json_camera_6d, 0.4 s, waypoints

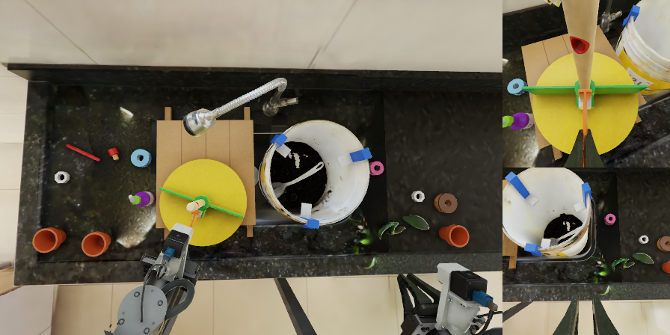R 285 207 435, -5 -50 87, 100 0 6, 16. L -132 141 490, 19 -62 76, 94 34 4, 3. Camera 692, 6 -8 -99
{"right": {"position": [0.285, 0.207, 0.435], "rotation": [0.030, -0.867, -0.497, 0.998, 0.002, 0.057], "gripper": 0.016}, "left": {"position": [-0.132, 0.141, 0.490], "rotation": [0.281, -0.710, -0.646, 0.940, 0.339, 0.036], "gripper": 0.003}}

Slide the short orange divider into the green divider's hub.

{"right": {"position": [0.285, 0.207, 0.435], "rotation": [0.030, -0.868, -0.496, 0.998, 0.002, 0.057], "gripper": 0.017}, "left": {"position": [-0.134, 0.143, 0.502], "rotation": [0.286, -0.734, -0.616, 0.940, 0.338, 0.035], "gripper": 0.000}}
